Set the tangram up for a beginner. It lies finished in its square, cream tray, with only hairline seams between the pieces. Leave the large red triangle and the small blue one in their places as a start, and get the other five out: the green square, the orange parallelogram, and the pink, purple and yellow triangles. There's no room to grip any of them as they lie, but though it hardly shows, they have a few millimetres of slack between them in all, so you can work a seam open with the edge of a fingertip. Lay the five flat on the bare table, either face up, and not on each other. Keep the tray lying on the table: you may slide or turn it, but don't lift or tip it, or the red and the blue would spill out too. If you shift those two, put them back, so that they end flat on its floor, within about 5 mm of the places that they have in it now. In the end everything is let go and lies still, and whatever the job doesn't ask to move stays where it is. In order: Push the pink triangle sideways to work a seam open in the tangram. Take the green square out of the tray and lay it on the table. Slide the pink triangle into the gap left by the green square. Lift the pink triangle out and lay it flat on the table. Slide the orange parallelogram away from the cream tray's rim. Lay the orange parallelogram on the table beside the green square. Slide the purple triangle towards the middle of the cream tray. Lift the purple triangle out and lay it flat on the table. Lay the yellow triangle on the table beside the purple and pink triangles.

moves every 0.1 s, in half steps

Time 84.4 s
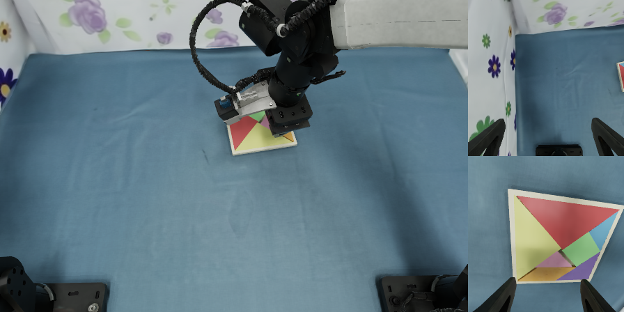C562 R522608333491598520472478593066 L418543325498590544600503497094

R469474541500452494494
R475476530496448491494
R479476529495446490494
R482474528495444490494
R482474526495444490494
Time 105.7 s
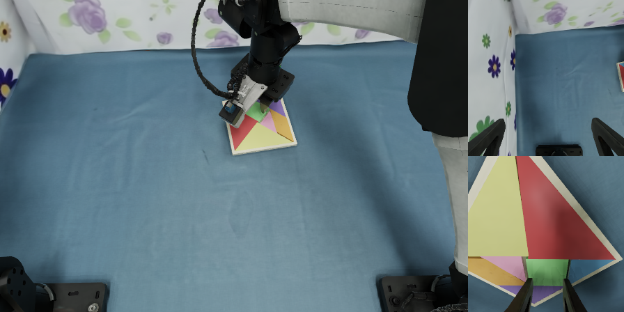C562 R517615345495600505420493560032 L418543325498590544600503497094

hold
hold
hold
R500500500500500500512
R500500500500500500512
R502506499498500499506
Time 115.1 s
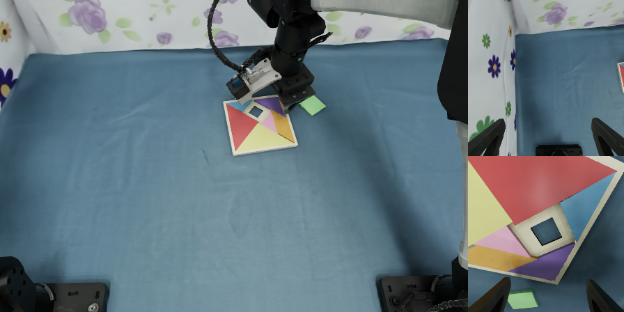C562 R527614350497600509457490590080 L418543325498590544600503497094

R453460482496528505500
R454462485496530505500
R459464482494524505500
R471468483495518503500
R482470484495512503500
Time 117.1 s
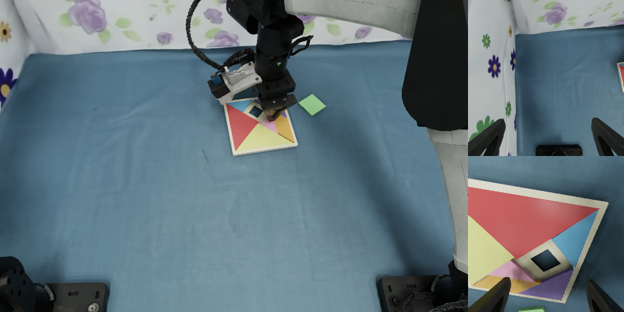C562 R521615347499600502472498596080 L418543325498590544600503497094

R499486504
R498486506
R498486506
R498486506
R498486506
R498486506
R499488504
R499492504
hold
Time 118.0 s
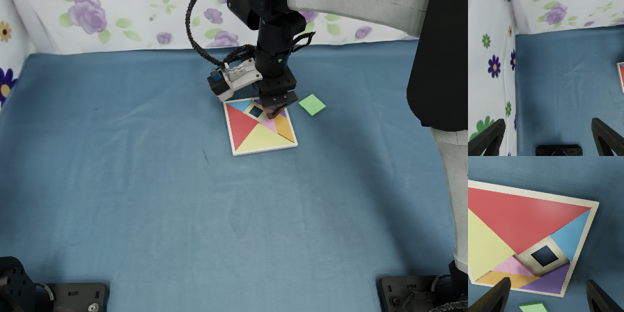C562 R521613347498600503472496596080 L418543325498590544600503497094

hold
R499504502
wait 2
R502504501
R502504501
R502504501
R500504500
R500504500
R499512498499494498500
R499518496497492497500
R500524494495488496500
R500524494495488496500
R500530492495490496500
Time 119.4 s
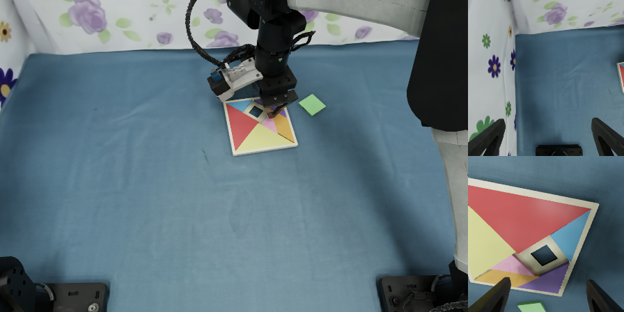C562 R521613347498600504469496595080 L418543325498590544600503498094

R501536490493494496500
R501540488491494493500
R501540490491496493500
R503540490491496493500
R503540490491496493500
R503540488491496493500
R503538490491496493500
R501538490491496493500
R503534490493496496500
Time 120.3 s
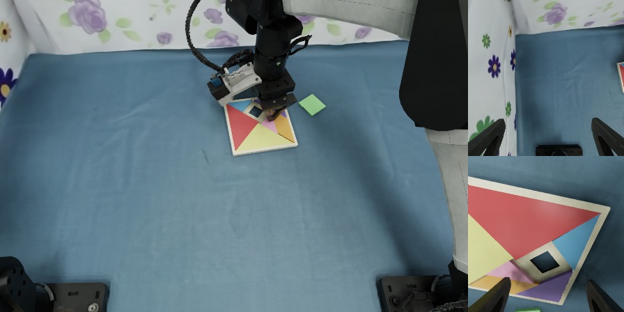C562 R521616347499600501467499595080 L418543325498590544600503498094

R503520490495496496500
R502506494
R502506494
R503506497
R503506497
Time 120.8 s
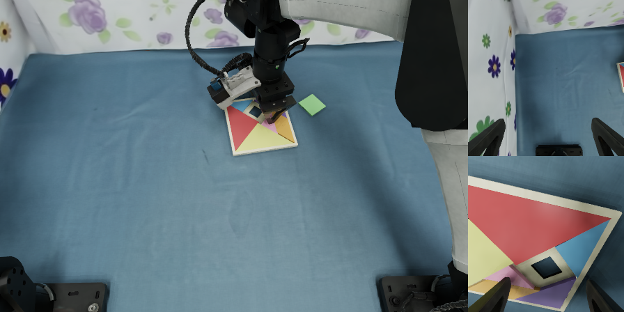C562 R521617346500600501466499594080 L418543325498590544600503498094

R503506497
R503506497
R503506497
R503504497
R503504497
R503504497
R505510491497502497494
R507516483495502496494
R505516489495502496488
R503516497495502496488
R499514502494508498488
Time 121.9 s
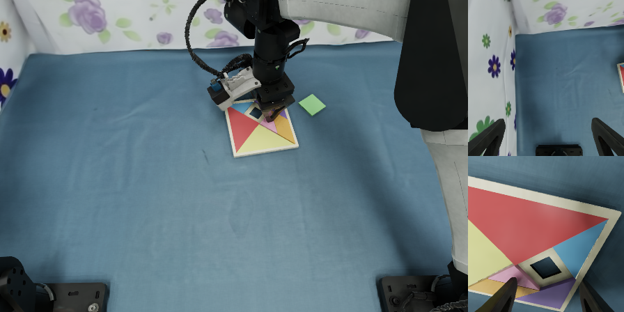C562 R521617346501600499466501594065 L418543325498590544600503498094

R497516503494516498488
R494516505492530498488
R493516504492542498488
R493516504492546498488
R495516503492546500492
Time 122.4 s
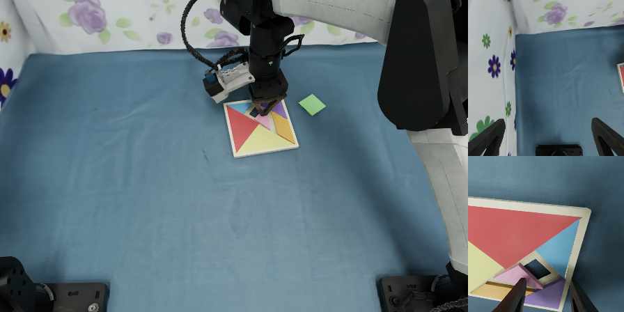C562 R519617348502600498480503598045 L418543325498590544600503498094

R495516503492546500500
R495516503492546500500
R496516501493536502494
R496516499495526503494
R496516499495518503500
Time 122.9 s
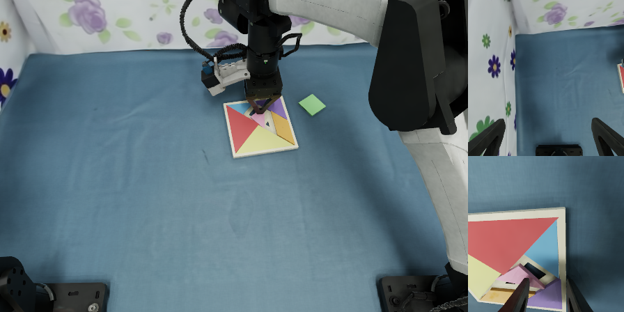C562 R519617348503600496496504600039 L418543325498590544600503498094

R496516499495514503500
R496516499495512503500
R497516497495512503500
R492470506505510510500
R485422515514508517500
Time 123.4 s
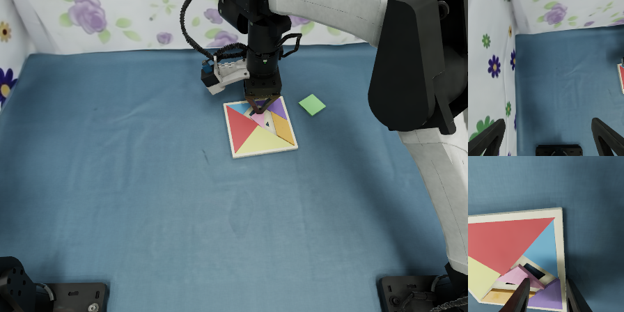C562 R519617348502600496498504600038 L418543325498590544600503498094

R485408516517506520500
R484392518521506521500
R487402515520514518507
R492420512517520513507
R495436511516536511488
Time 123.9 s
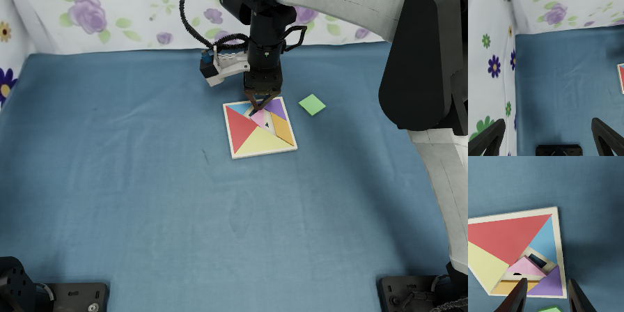C562 R518613348499600497504503600041 L418543325498590544600503498094

R494444513514546510488
R491440516518556511490
R487430523521560512500
R487428525523562513500
R485428529523562513500
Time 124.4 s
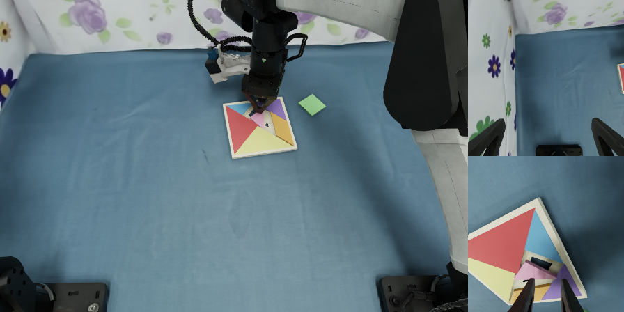C562 R520615346502600495535504594028 L418543325498590544600503498094

R486428527523562513500
R486430527523562513500
R487430525523562513500
R486430527525562513500
R486430527525562513500
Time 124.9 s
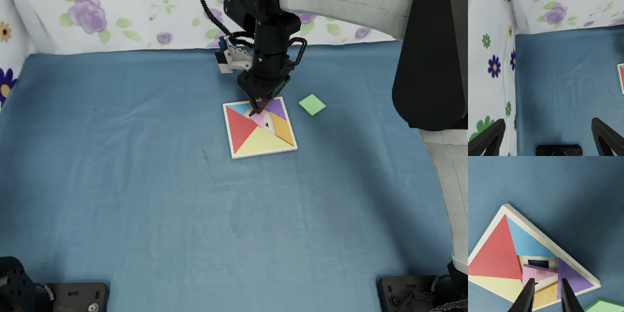C562 R521615345503600495565502576028 L418543325498590544600503498094

R483428529526562512500
R483428529526562512500
R483430529526562512500
R486430527526562512500
R487430530526562512500
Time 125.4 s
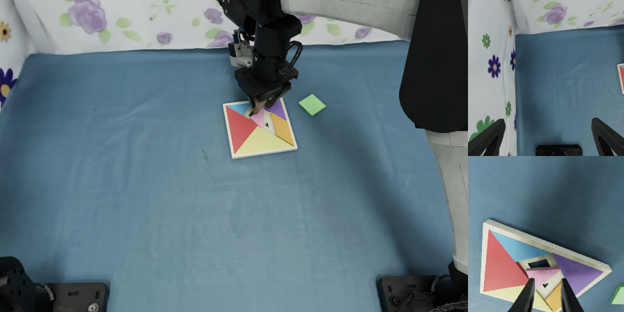C562 R520614344503600495586500551028 L418543325498590544600503498094

R487430530526562512500
R489430530528562512500
R489430530528564512500
R489430530528564512500
R488430534528562512500
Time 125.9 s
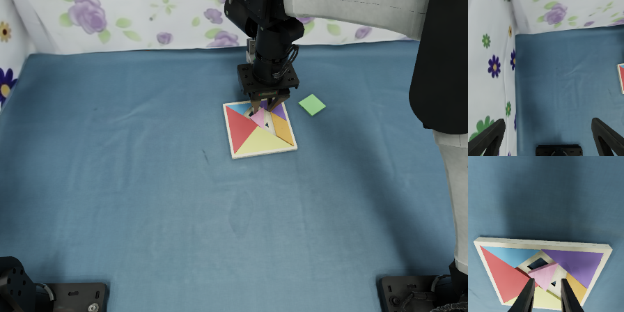C562 R521614343502600495599498514028 L418543325498590544600503498094

R489432532528562512500
R491438533526562510500
R491442531524562509500
R491450531523546507500
R494456529521530506500
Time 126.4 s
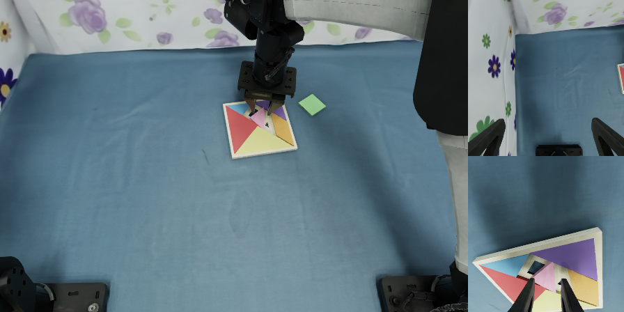C562 R521615342502600495598497482028 L418543325498590544600503498094

R494460529522516504500
R494466527520510504500
R494470527518506503500
R495474526518504501500
R497480526516504501500
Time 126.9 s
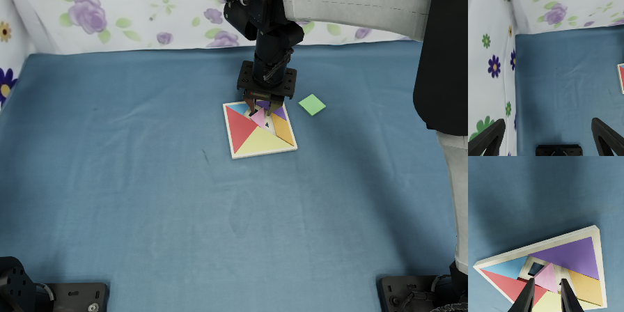C562 R521615342502600495597496477028 L418543325498590544600503498094

R497480526516502501500
R497480526516502501500
R497480526516502501500
R497480526516502501500
R497480526516502501500
R497480526516502501500
R496480522514502502500
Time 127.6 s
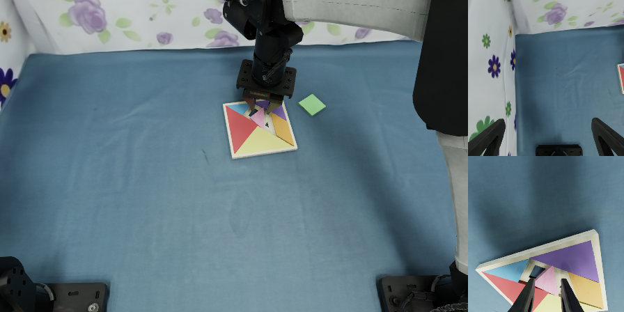C562 R521615343503600498597496477028 L418543325498590544600503498094

R498480516512502503500
R497482510508502502500
R498480506506500502500
R496478505
R497478503
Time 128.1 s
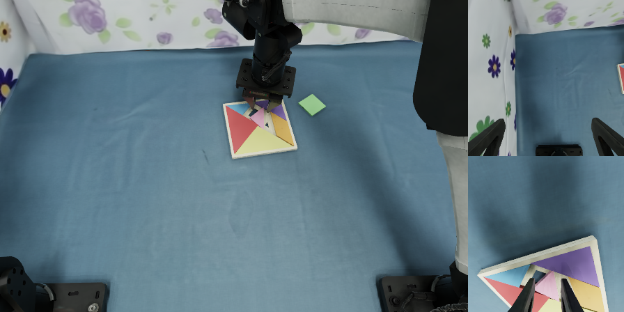C562 R521615345504600500597496476028 L418543325498590544600503498094

R497480503
R497484503
R498492501
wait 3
R499506496498506501500
R500512494496514499500
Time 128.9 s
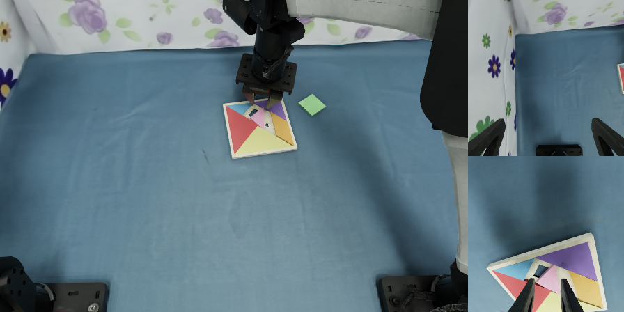C562 R521613345503600502597498475028 L418543325498590544600503498094

R499516489496520499500
R499520487494522498500
R501520488494516498500
R503520490494512498500
R505520491494508498500
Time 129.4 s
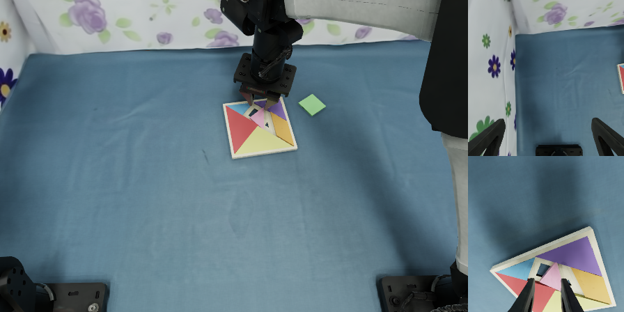C562 R520613344502600502594498466028 L418543325498590544600503498094

R505520491494504498500
R505520491494502498500
R505520491494502498500
R505520491
R504518493
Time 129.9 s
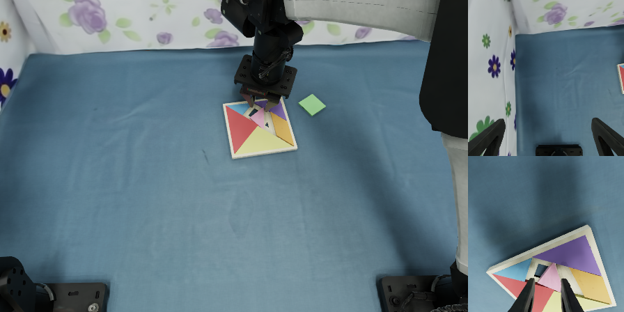C562 R520614344503600501594497465028 L418543325498590544600503498094

R501514496
R501512498
R500510500
R501510498
R501510498
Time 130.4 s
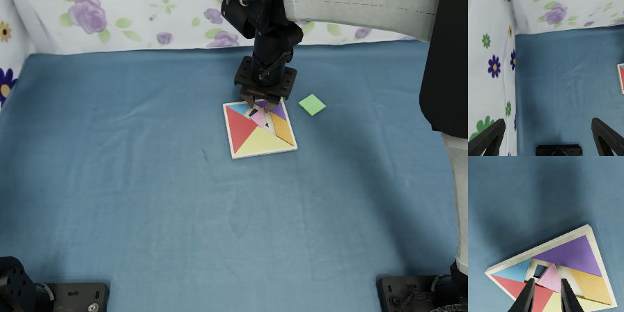C562 R520614343503600500594498465028 L418543325498590544600503498094

R501510498
R501508498
R501506498
hold
hold
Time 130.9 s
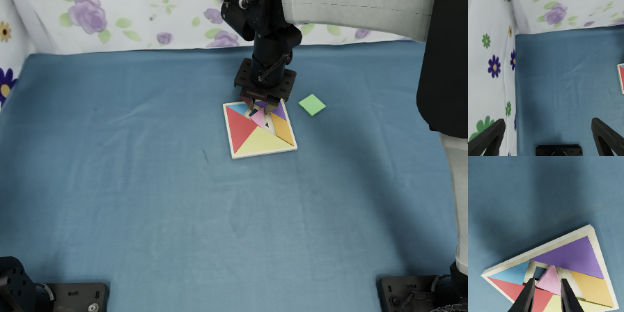C562 R520615343503600499594497465028 L418543325498590544600503498094

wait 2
R501506498
R502512499499500498500
R503518497497500497500
R503520497
R503514497497500497500
R502506499
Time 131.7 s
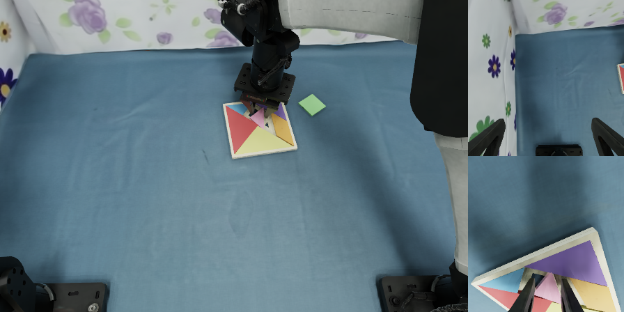C562 R521618343504600498594495465028 L418543325498590544600503498094

R502504499
R502504501
R502504499
R502504499
R502504499
R501504498
R501504498
R502504501
R502504501
R502504499
R501504498
R501504498
R502504501500500500495
R502504501500500500495
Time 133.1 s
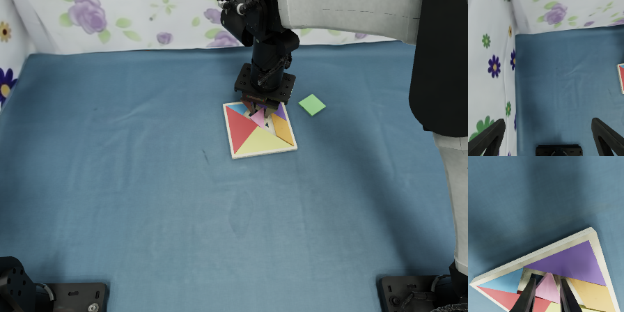C562 R521618343505600497594494465025 L418543325498590544600503498094

R500504500500500500494
R496504499499500502494
R496504501499500502494
R496502501501500502494
R495504503501500502495
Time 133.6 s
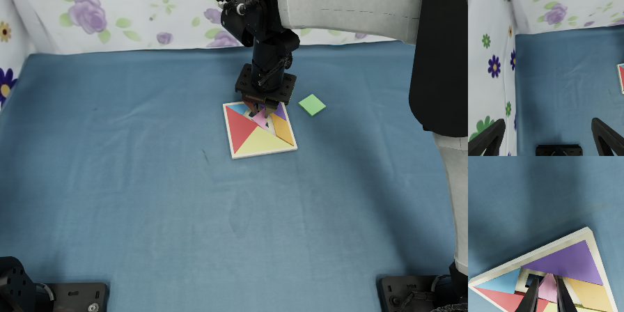C562 R521618342506600497594493465020 L418543325498590544600503498094

R497504503501500502495
R496492505503500505507
R494484505505500506500
R488440511513500512500
R482396518522500517500
R482402513520506516500
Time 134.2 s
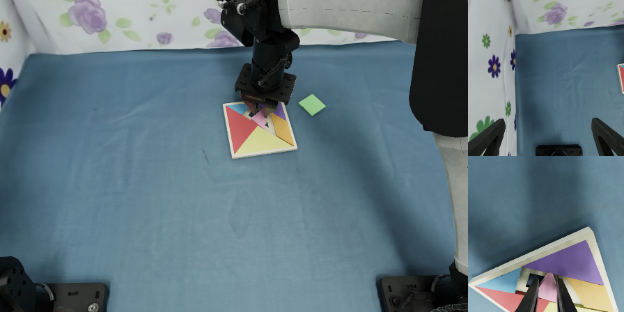C562 R521617343505600498594495465020 L418543325498590544600503498094

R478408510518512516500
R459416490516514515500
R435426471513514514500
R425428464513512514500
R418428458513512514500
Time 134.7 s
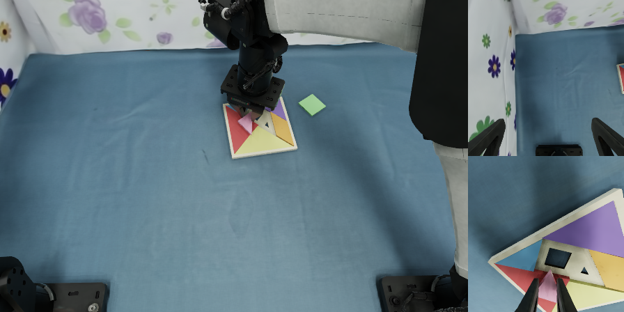C562 R513615337503600499592497460020 L418543325498590544600503498094

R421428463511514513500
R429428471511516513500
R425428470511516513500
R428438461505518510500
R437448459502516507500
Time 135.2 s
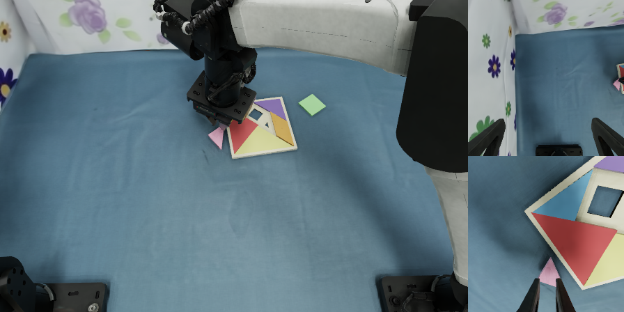C562 R498611330497600503589504454017 L418543325498590544600503498094

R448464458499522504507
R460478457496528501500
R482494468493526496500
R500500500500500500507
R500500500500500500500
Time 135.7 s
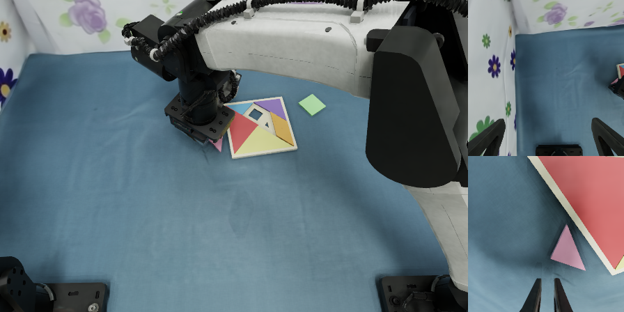C562 R491615324499600501585501447013 L418543325498590544600503498094

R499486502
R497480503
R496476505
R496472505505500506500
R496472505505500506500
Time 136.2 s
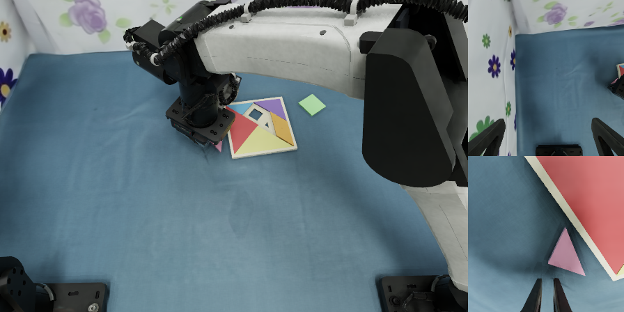C562 R491616323500600500585500447013 L418543325498590544600503498094

R496472505505500506500
R497472503
R497474503
R494442507507500510500
R489410509514500517500
R492416512513492514500
R499438512510486509500
R510470515508472500528
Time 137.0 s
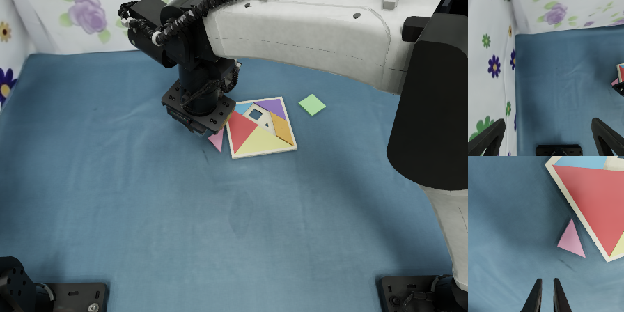C562 R490607324494600505586508450019 L418543325498590544600503498094

R519486520506460495528
R526486524506454493515
R530486525506450493500
R527490520507446491500
R523494513505442489500
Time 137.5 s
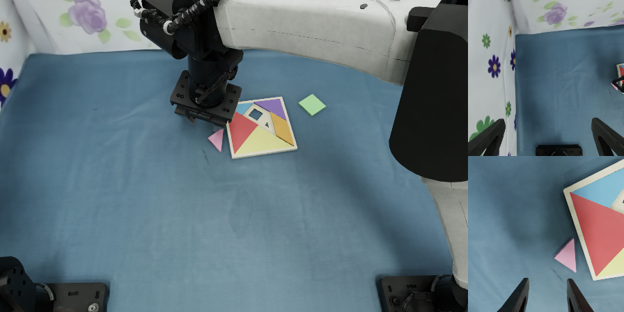C562 R493607329494600506596507474040 L418543325498590544600503498094

R517500505503456490500
R516506501500472492500
R516512501498486491500
R517516499496492491500
R517520499495494490500
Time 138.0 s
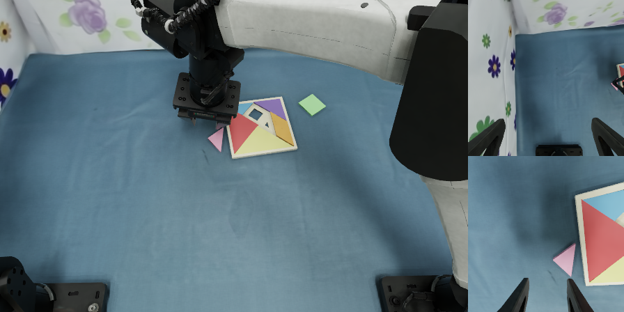C562 R493607329495600507599506488040 L418543325498590544600503498094

R517520499495496490500
R517520499495498490500
R517520499495498490500
R517520499495498490500
R517520499495498490500
R517520499495498490500
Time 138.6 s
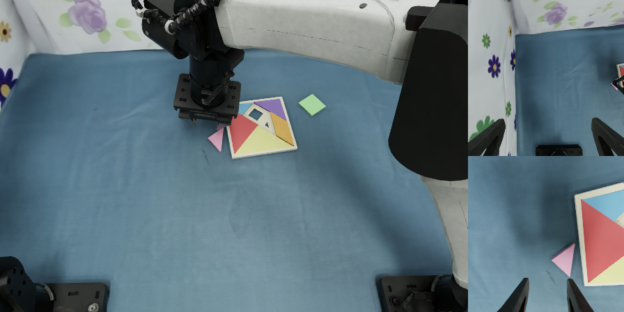C562 R494608329496600506599505489040 L418543325498590544600503498094

R515516500496498493500
R508506502
R503498503
R499494504
R499496504
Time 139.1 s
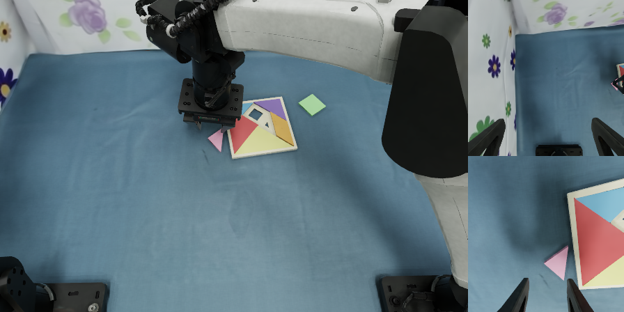C562 R495610329499600504599502490040 L418543325498590544600503498094

R497496503
hold
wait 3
R501510496499500498500
R500516494
R498522491497498495500
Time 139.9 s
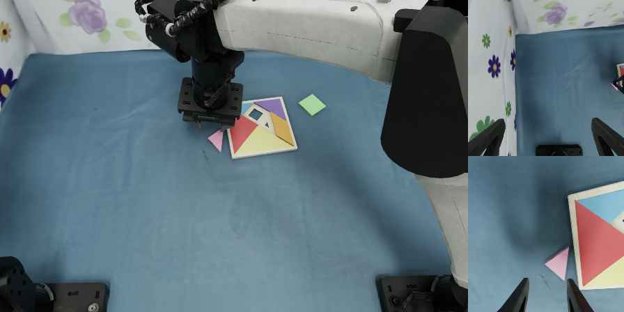C562 R495610329499600504599502490040 L418543325498590544600503498094

R498520491
R498522491
R498518491497500497500
R498520491497500497500
R498524491
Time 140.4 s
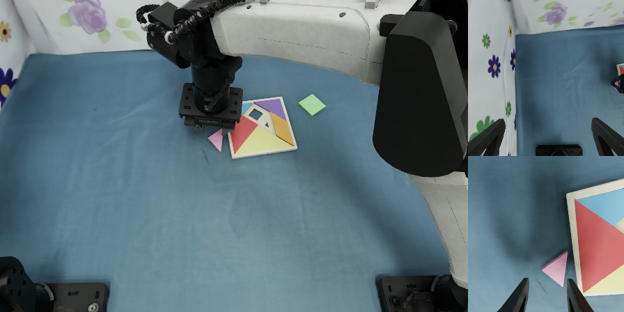C562 R495613329501600503599499490040 L418543325498590544600503498094

R498518491
R498510493
R496508493
R496508493
R496508493
R496508493
R498508493
R499508496
R499508496
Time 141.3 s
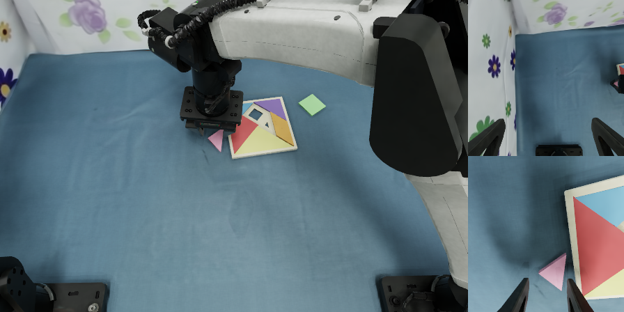C562 R496615328502600501599498490040 L418543325498590544600503498094

R497504497
R496502501
R494500500
R496500501
hold
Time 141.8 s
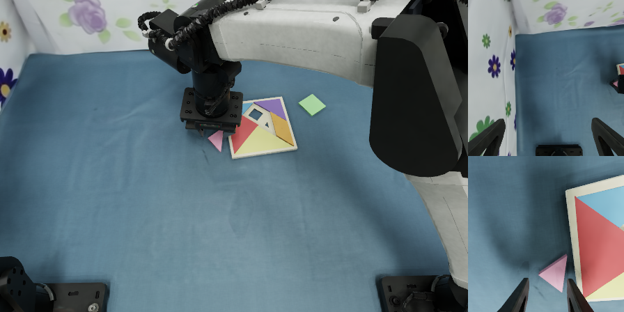C562 R496615328502600502599498490040 L418543325498590544600503498094

hold
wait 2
R501506498499500498500
R503510497
R503516497497500495500
R505520497497500495500
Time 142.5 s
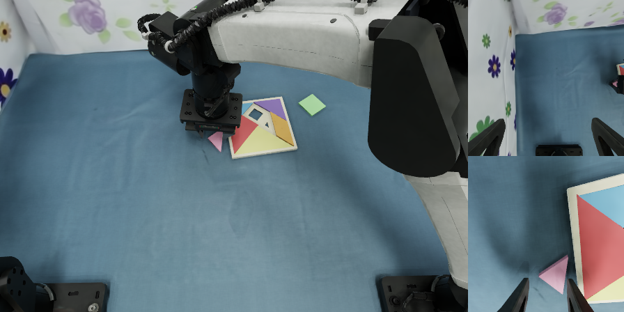C562 R496617328503600501599497490040 L418543325498590544600503498094

R505522497497500495500
R502514499
R502506501
R502504501
R502504501
R502504501
R502504501
R502504501
R502504501
R502504501
R502504501
hold
R502504501
R502504501
R502504501499500498495
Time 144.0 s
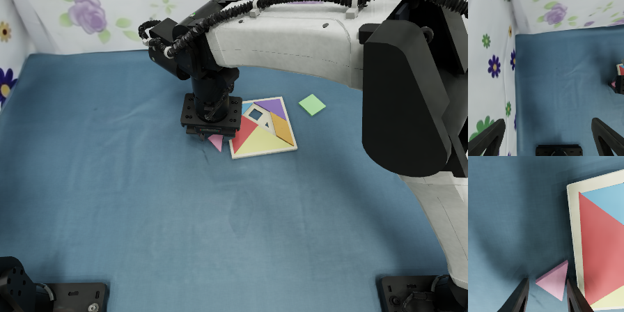C562 R496618327504600500599496490040 L418543325498590544600503498094

R502504501499500498495
R499504502498500499494
R500502500498500499494
R500502500498500499494
R500502500498500499494
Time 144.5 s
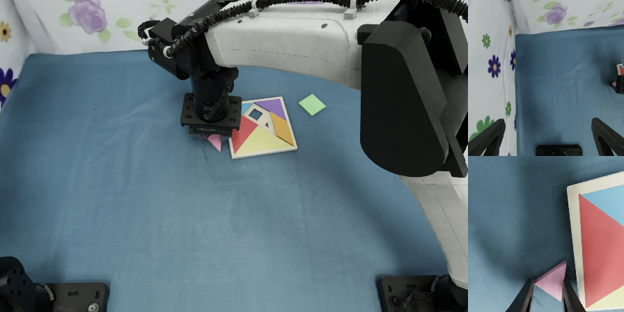C562 R496618328504600501599496490030 L418543325498590544600503498094

R500502500498500499494
R502502499498500499494
R502502499500500500495
R502502499500500500495
R502502499500500500495
R500494500501500502507
